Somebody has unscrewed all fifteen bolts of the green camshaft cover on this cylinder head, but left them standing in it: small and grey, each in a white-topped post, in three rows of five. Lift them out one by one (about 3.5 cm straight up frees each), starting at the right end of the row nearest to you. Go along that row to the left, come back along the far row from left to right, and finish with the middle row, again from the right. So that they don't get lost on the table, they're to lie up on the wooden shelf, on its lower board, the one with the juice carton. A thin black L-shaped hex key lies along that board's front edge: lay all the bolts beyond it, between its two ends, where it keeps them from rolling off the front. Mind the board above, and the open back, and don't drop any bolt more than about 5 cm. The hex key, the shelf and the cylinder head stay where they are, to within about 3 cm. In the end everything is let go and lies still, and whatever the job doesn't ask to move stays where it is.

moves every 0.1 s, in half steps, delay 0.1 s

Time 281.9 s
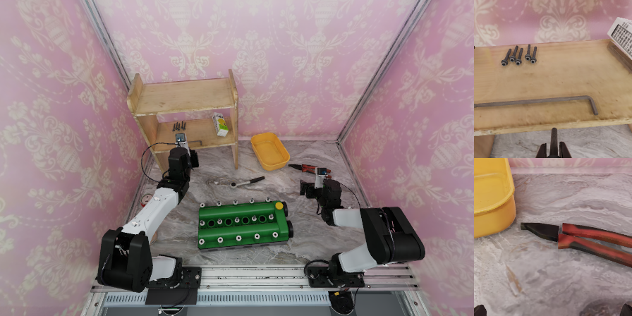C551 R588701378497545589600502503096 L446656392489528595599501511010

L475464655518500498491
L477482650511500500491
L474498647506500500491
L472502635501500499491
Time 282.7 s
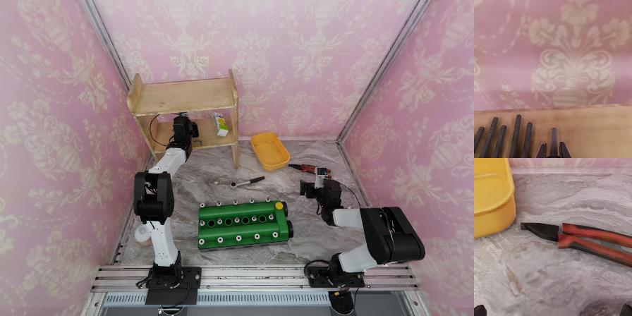C551 R588701378497545589600502503096 L440657434488527596599500513010

L482502524
L485500516
L486496514
L485494516
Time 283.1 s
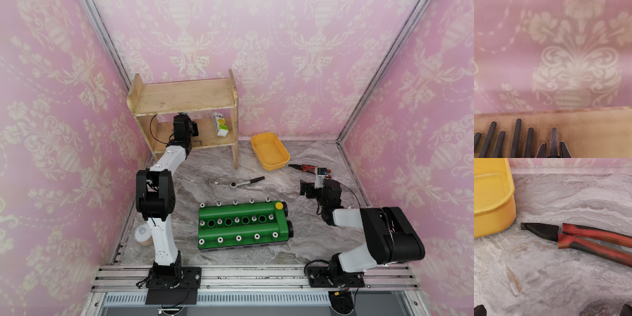C551 R588701378497545589600502503096 L439659436487529595599501513010

L485494516
L486494514
L490496510
L497494506
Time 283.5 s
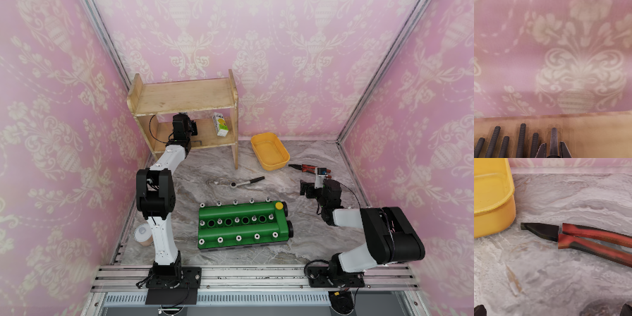C551 R588701378497545589600502503096 L437659437486528595599501514010

L500492503
L501490501
L501492501
L501494501
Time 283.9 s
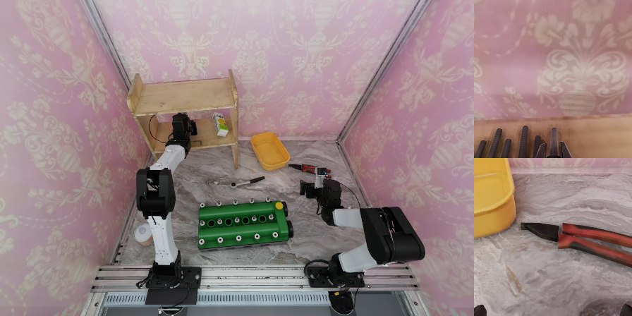C551 R588701378497545589600502503096 L437659438486527595599501514010

hold
hold
hold
hold
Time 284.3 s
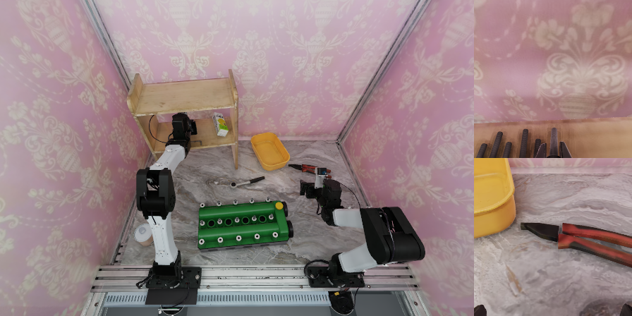C551 R588701378497545589600502503096 L437658438486526595599501514010

hold
L501492499499500499521
L501480499499500499521
L505468477504500499517
L506464453506498500500
L512470419504498499500
